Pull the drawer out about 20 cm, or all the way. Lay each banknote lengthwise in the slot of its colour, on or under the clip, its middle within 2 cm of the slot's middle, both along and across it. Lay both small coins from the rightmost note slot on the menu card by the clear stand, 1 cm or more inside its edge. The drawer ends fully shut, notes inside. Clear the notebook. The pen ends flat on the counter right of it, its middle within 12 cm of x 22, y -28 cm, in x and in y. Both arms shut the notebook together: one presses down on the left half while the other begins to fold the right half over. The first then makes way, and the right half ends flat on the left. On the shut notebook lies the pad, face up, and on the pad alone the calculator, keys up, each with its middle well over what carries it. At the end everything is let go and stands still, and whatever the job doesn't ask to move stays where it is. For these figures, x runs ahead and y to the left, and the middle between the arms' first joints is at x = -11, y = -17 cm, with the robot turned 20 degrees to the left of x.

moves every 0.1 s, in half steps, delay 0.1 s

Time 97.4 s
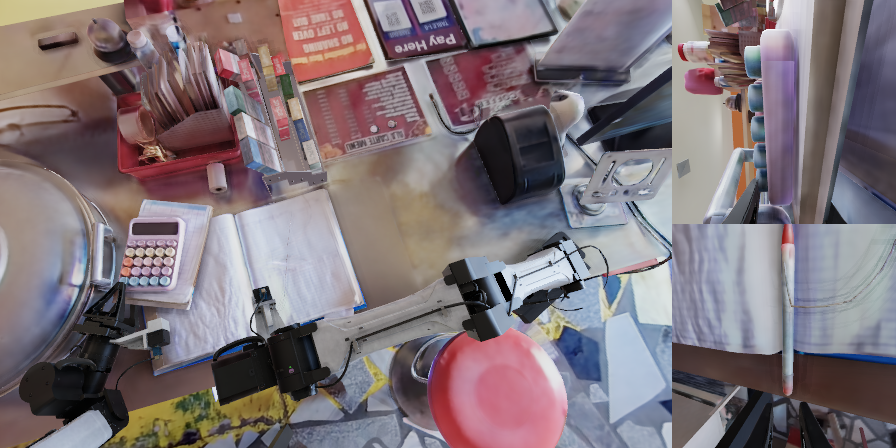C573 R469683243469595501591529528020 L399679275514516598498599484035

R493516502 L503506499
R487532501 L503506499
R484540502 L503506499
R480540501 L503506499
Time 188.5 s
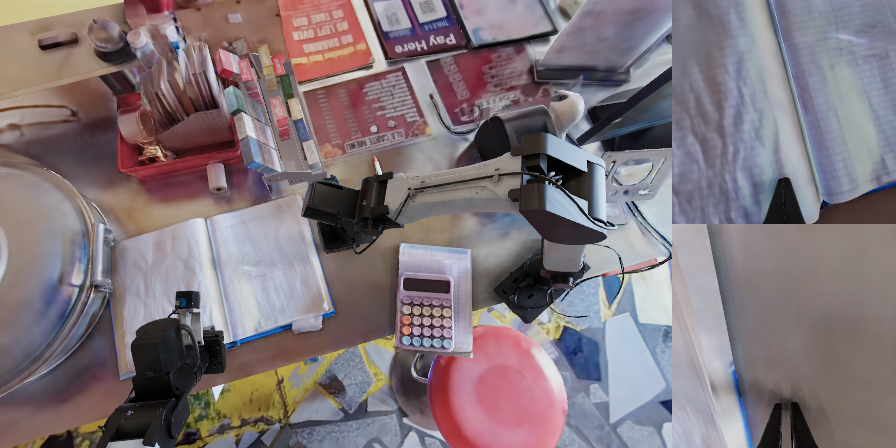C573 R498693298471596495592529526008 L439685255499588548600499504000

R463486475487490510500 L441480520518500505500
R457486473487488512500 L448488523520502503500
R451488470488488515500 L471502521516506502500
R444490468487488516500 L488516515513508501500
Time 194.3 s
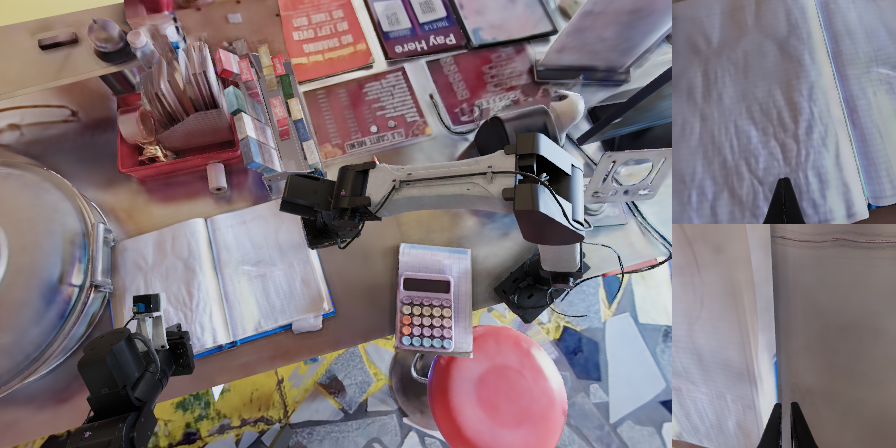C573 R493686299476597495593524527008 L427678256493582557600502509000

R501518486493496506500 L507550503495510496500
R495514481492496510500 L505564498493508497500
R490512481491496512500 L505562487492506499500
R485508483492496510500 L506556483494504500500
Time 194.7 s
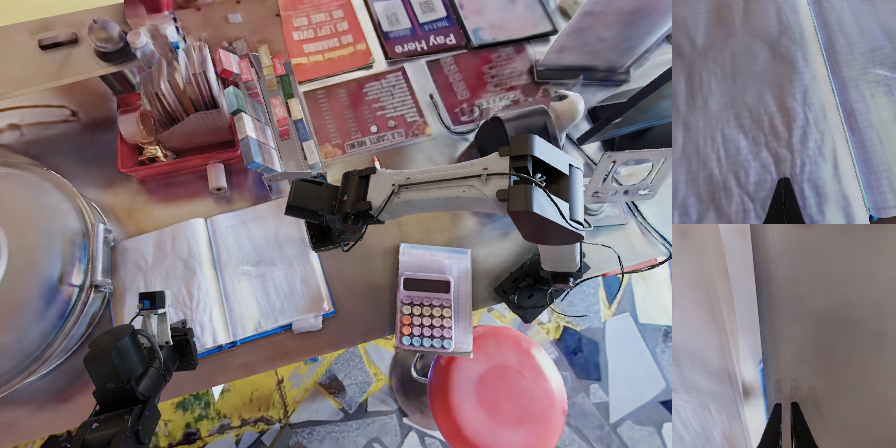C573 R494690298476597494593524527008 L428682258496582558600500506000

R482506486494496510500 L506546485
R481510488495498509500 L507540488
R484512487496498505500 L506534490
R484510485 L504530489494502500500
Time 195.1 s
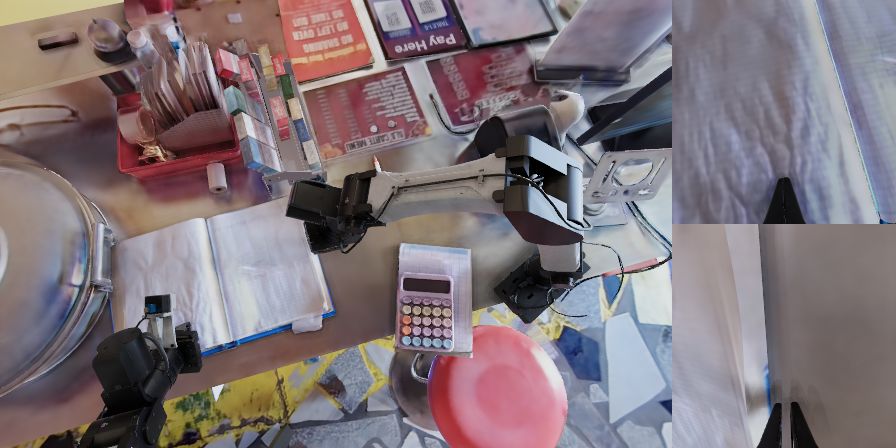C573 R493692297473596493592528527008 L428685257497581558600500506000

R486504486 L502528488494502500500
R486500486 L502528488494502500500
R488498487 L503530486492502499500
R490498487 L503530486492502499500
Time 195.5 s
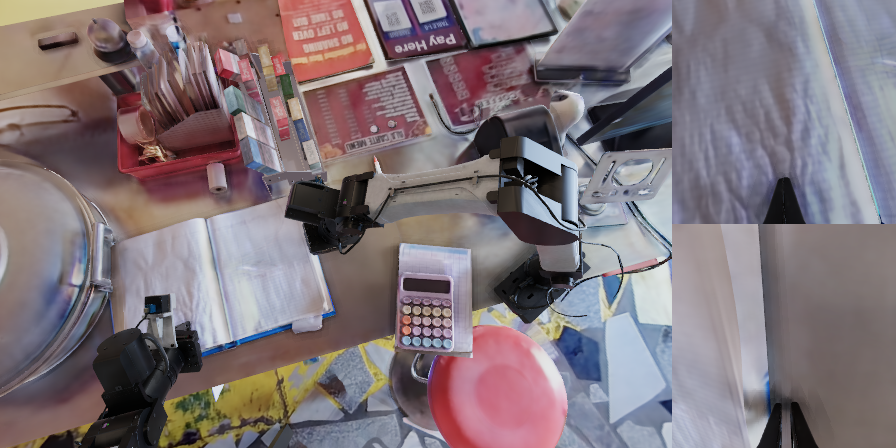C573 R492693297473596493592528527008 L428685257496581559600500506000

R491500486 L503526486492502499500
R490500487 L504526484492502499500
R495500492 L503526482489502500500
R498500495 L503526480489502500500
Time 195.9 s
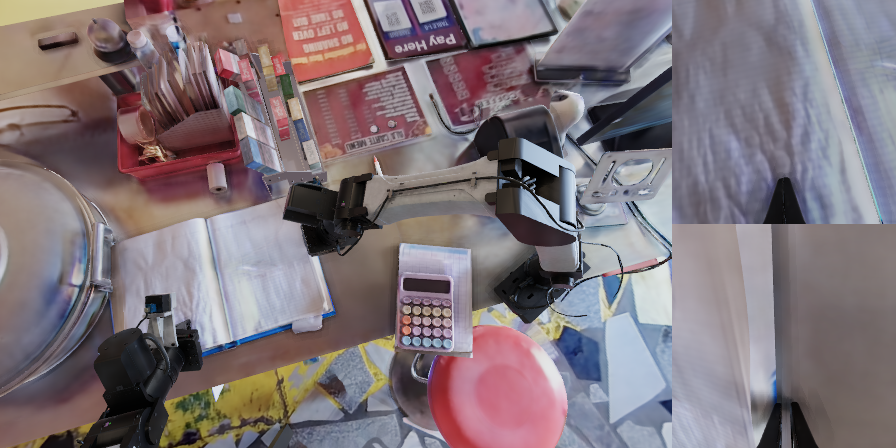C573 R491693296472596493592529528008 L428685258497580560600500506000

L503524480488500498500
L503524480488500498500
L503524480488500498500
L505524481488500498500
L505524481488500498500
L503524480488500498500
L503524480488500498500
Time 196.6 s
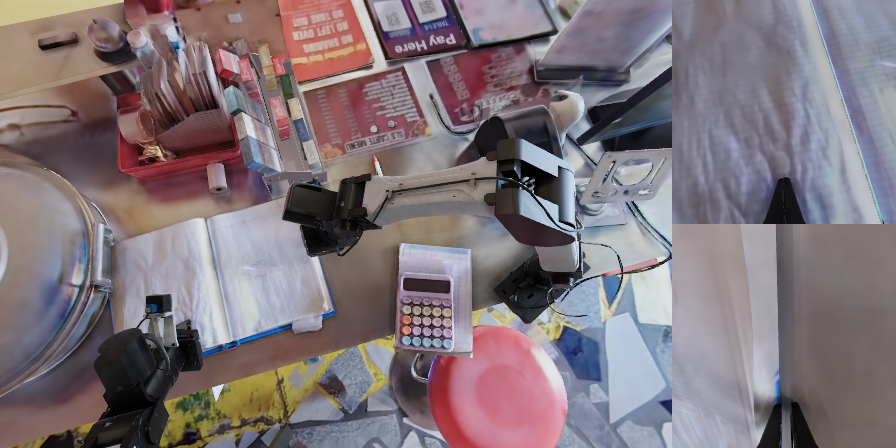C573 R491693296472596492592529528008 L428685258497580560600501505000

L503524480488500498500
L503524480488500498500
L503524480488500498500
R500500500 L503524480488500498500
R498500499 L505524481488500498500
R492500499 L505524481488500498500
R486500497 L505524481488500498500
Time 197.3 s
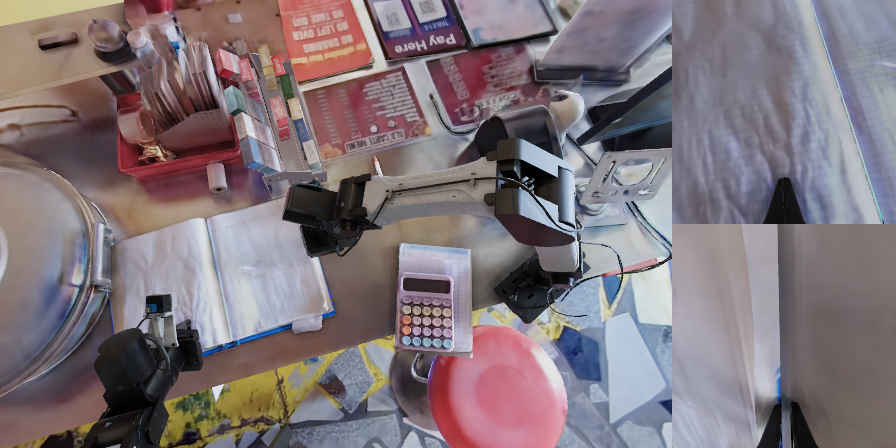C573 R490693296472596491592529527008 L428685258497580560600501505000

R482500495 L503524480488500498500
R479500494 L503524480488500498500
R479498494 L503524480488500498500
R479498494 L503524480488500498500
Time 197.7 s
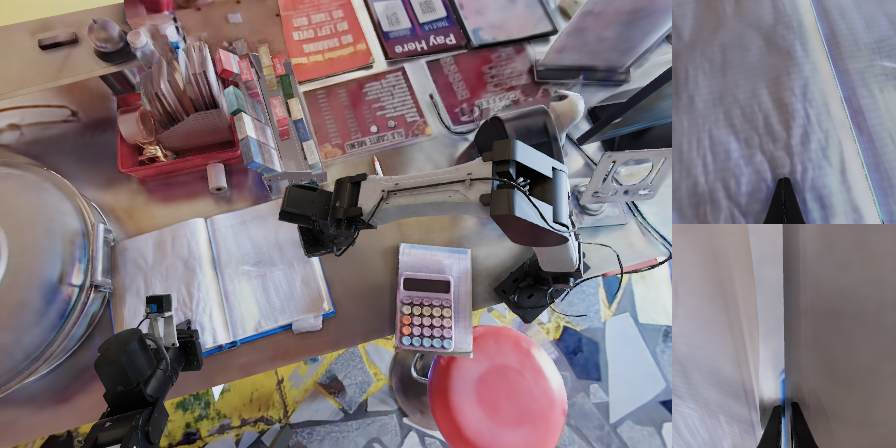C573 R490693295474596491592527527008 L428685258497580560600501505000

R484490496500498506500 L503524480488500498500
R484480496500498511500 L503524480488500498500
R482468495498498516500 L505524481488500498500
R482456495496498522500 L503524480488500498500
R482442495494498532500 L503524480488500498500
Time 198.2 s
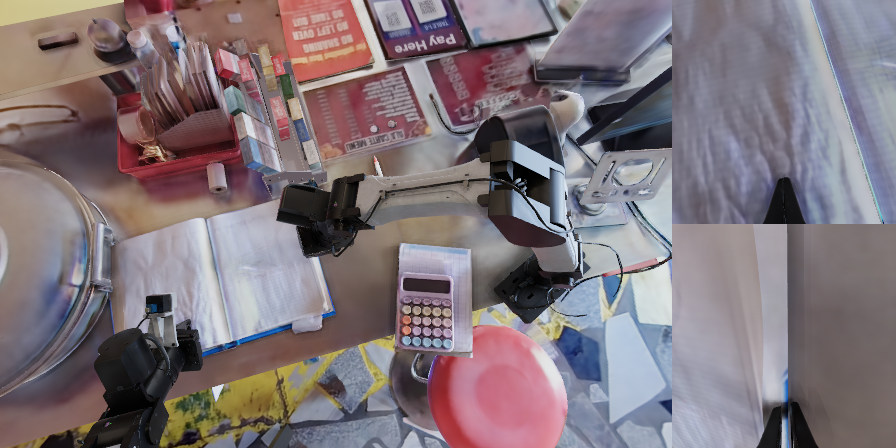C573 R489693295474596491592527527008 L428685258497580560600501505000

R481430495489498539500 L503524480488500498500
R477418498489498545500 L505524481488500498500
R469408503491500550500 L505524481488500498500
R465408508492502555500 L503524480488500498500
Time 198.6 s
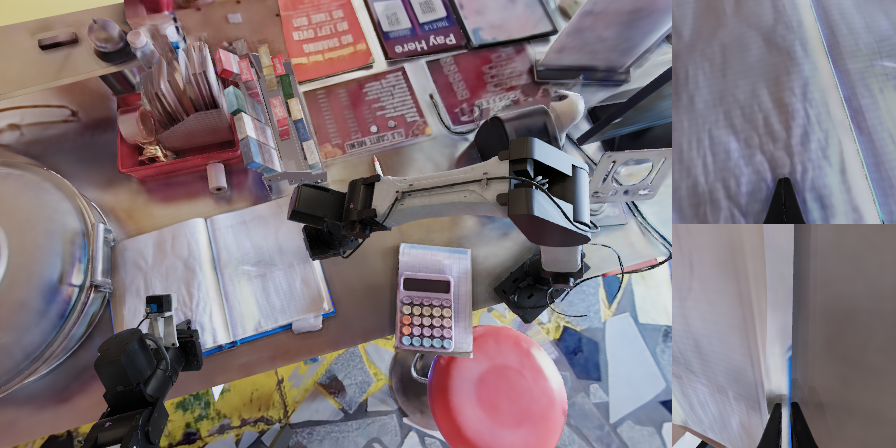C573 R490690292464592485589538526008 L428685258497580560600501505000

R462408509492502555500 L503524480488500498500
R464414510491502552500 L503524480488500498500
R464418510491502550500 L505524481488500498500
R469426509494502543500 L503524480488500498500
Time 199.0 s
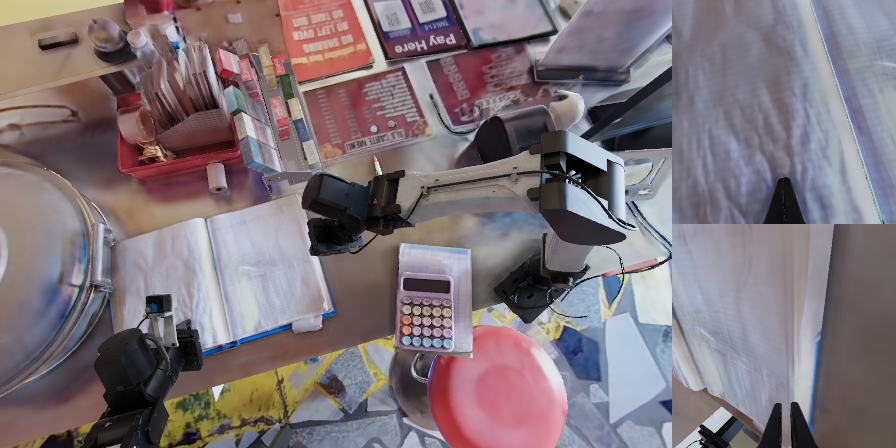C573 R488684292448583480580556523008 L428685258497580560600501505000

R472432511497502535500 L503524480488500498500
R474438511500502528500 L503524480488500498500
R480444512502502522500 L505524481488500498500
R486450514504502519500 L505524481488500498500
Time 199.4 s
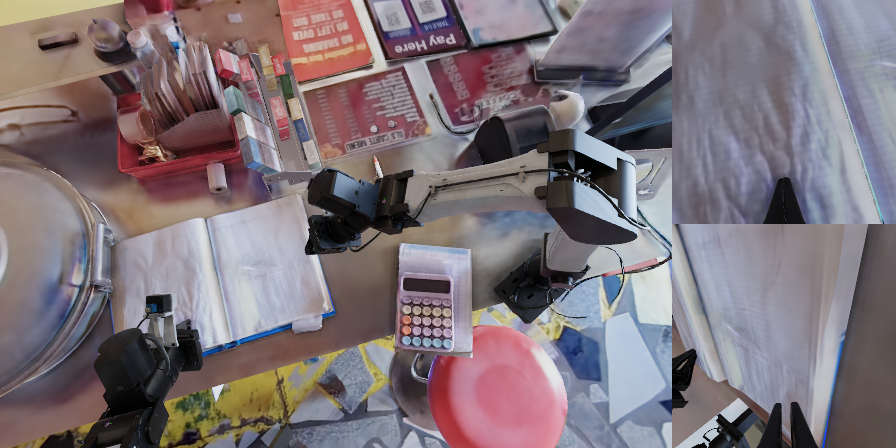C573 R486681292440577478574564520008 L428685258497580560600501505000

R489452513504502517500 L503524480488500498500
R490454513502502516500 L503524480488500498500
R491458512503502514500 L503524480488500498500
R493474508503502510500 L503524480488500498500
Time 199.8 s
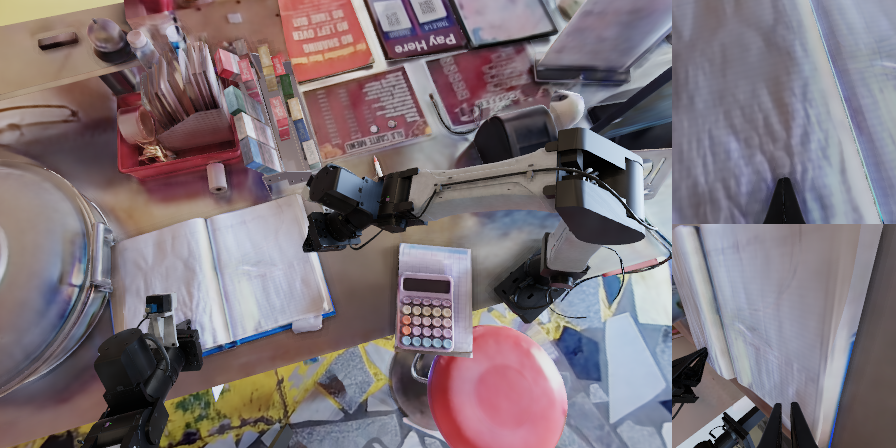C573 R485677293436574478571567520008 L428685258497580560600501505000

R497494503 L503524480488500498500
R502506501 L505524481488500498500
R503508499 L505524481488500498500
R503508499 L505524481488500498500
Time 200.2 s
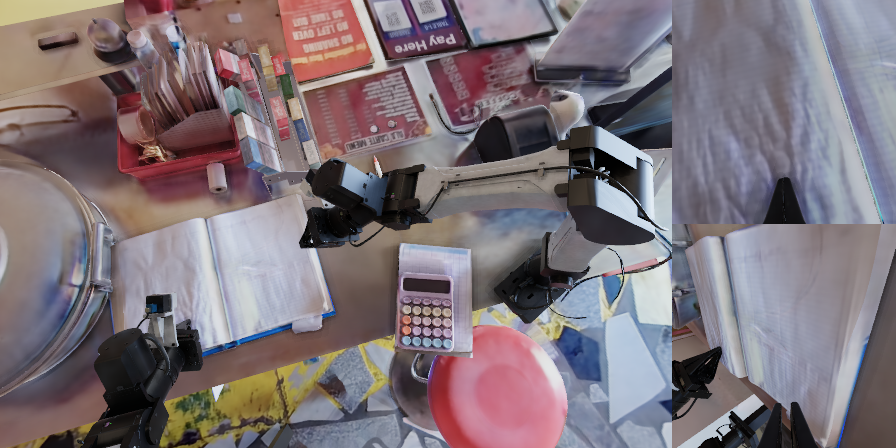C573 R484674293433572479569570520008 L428685258497580560600501505000

R503506499 L503524480488500498500
R502506501 L503524480488500498500
R500504500 L503524480488500498500
R500504500 L503526480488500498500
R500504500 L503524480488500498500
R500504500 L503524480488500498500
R500504500 L505524481488500498500
L505524481488500498500
R500504500 L503524480488500498500
L503524480488500498500
L503524480488500498500
R501504503 L503524480488500498500
R506504500501500496500 L503518480488500498500
R511504498 L503510480488500498500
R530504494502500488510 L505486481488500498500
R545504494504500484510 L505464481488500498500
R564504489506500479516 L498440482489502502500
R576496487509500476511 L491418484489506506500
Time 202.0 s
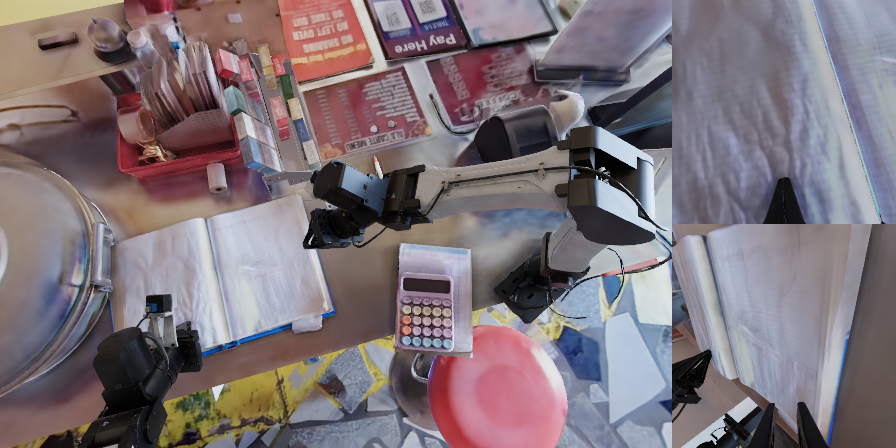C573 R488676293438576480573565520020 L429685256497582557600500505000

R580490482509498476516 L467414498491518524500
R583490481512498475510 L446418507492530538500
R588498483511498472515 L425440501486540553500
R592502484512498470511 L414460495479546560500
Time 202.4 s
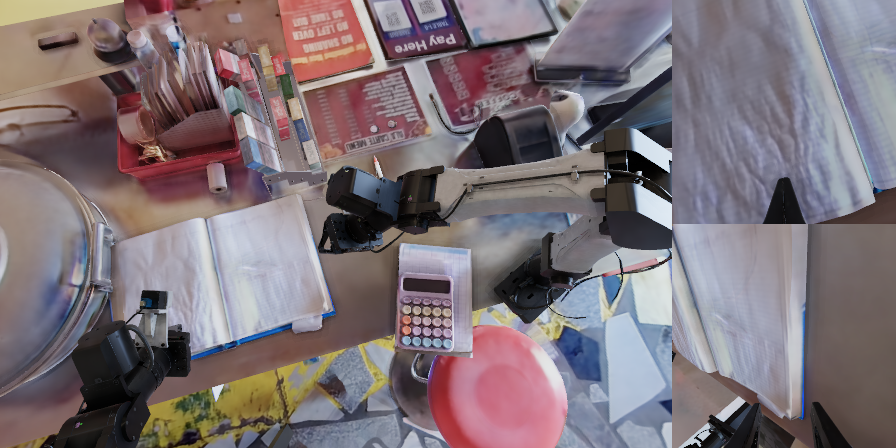C573 R498675291447583484580556521040 L425678255496586551600508494000

R589504485512498470516 L412470496477550564500
R584502488511498472511 L409478497475552565500
R569502488509498478507 L408480499477550564500
R557500492507500481500 L405478506479548560500
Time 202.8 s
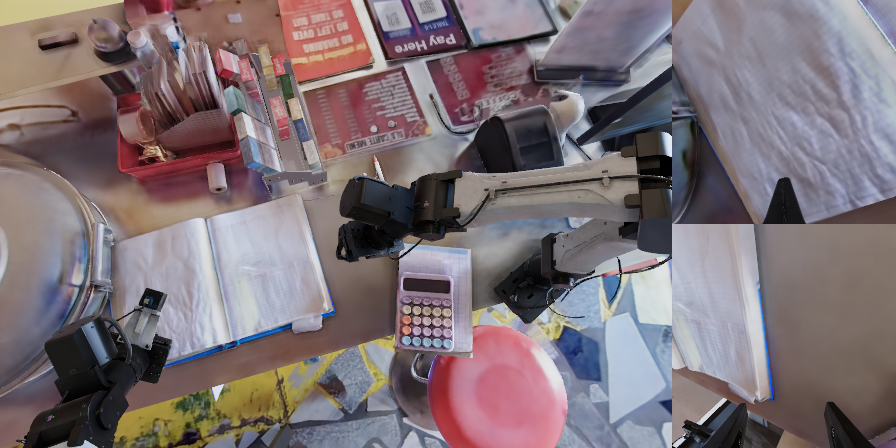C573 R509676289458590487587544523058 L414677254483589542590531469000

R541500494505500487500 L405482513483542556500
R527498496503500493500 L405484519487538551500
R520496497 L404490525493532545500
R517494496 L403492533497528540500
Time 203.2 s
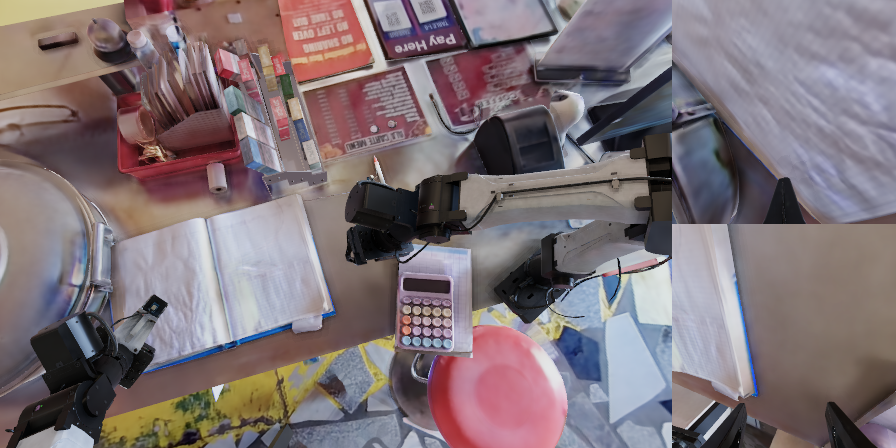C573 R513677289463592489589539524059 L402682252473590535572543446000

R514492497 L410490538502522535500
R514492497 L416486540505520532500
R510492497 L434474539507514526500
R507496498 L445468537508510523500
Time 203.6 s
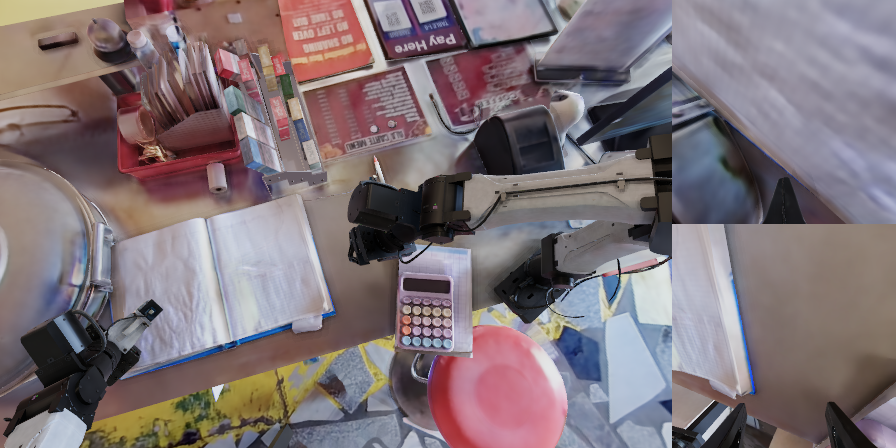C573 R514676289463592489589538524059 L392688253467588533560547435000

R505500498 L459460534510506519500
L469460531511502515500
L474460524511500511500
L476462523510498508500
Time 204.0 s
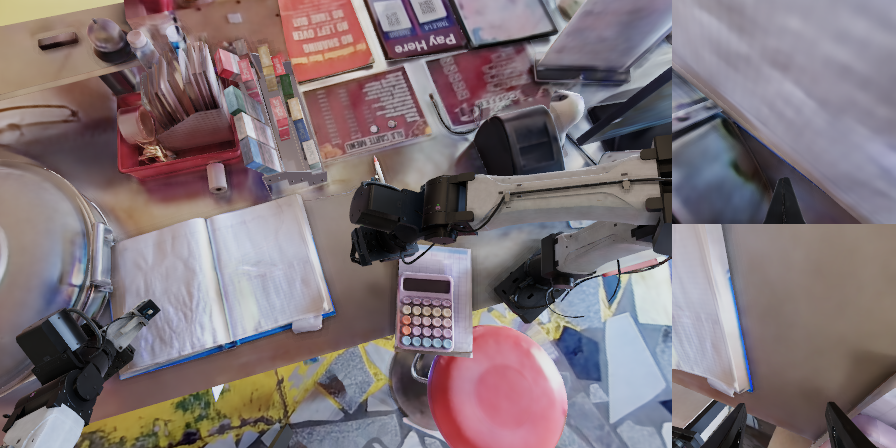C573 R515676288464593489589538524059 L389688254464587534554549432000

L477464521510498508500
L479464522510496508500
L483470517508496507500
L487478510507498505500
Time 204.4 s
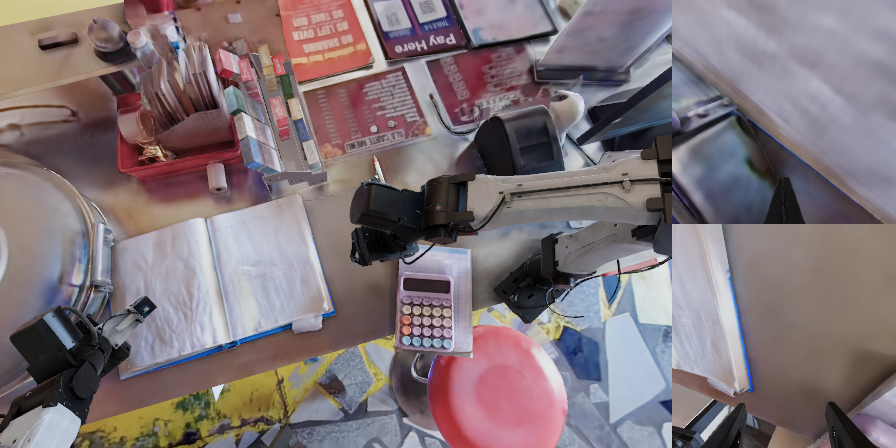C573 R515676288464593489589538524059 L387685256462585536553552433000

L494486504
L497490501
L499492502
L499492502
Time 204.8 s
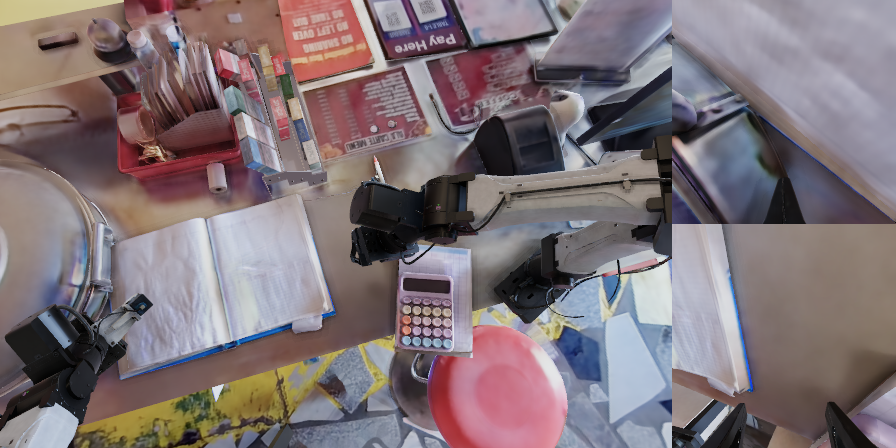C573 R515676288464593489589538524059 L386684257461584537553554435000

L499492502
L500494500
L500494500
L502494501
L502494501
L500496500
L501498498
hold
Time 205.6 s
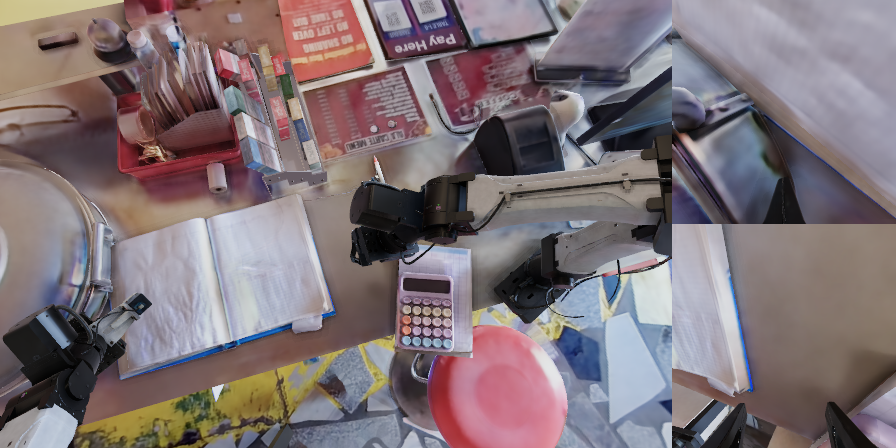C573 R515676288464593489589538524059 L386683257460584538553555435000

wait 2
L503504499
L503504499
L500506500
L500508500
L493520506
L487530510
L484544513
